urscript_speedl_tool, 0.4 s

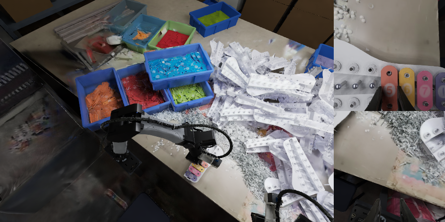R 329 677 -53, 10 92 38, 96 0 -27, 29. L 168 776 165, 38 87 -30, -59 -2 -81, 23. Camera 823, 0 87 50, 100 0 0

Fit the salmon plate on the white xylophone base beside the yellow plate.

speedl(in_tool([0.000, 0.000, 0.000, 0.00, 0.00, 0.00]), a=5) # right
rq_move(178) # right
speedl(in_tool([-0.005, 0.003, 0.000, 0.00, 0.00, 0.00]), a=5) # left
rq_move(205) # left
